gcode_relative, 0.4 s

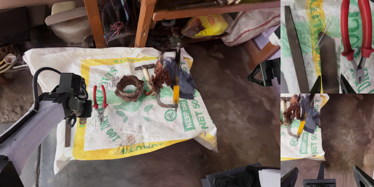R 270 -357 306, 45 -1 -89, -2 -100 0, 92. L 387 238 65, 34 2 -94, -18 -98 -8, 32. Camera 73 58 679, 49 -10 -87, -20 -98 0

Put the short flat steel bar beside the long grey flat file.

T2 G91 G1 X5.9 Y9.3 Z-20.1 A0.1 B0.0 C2.4 S0.0
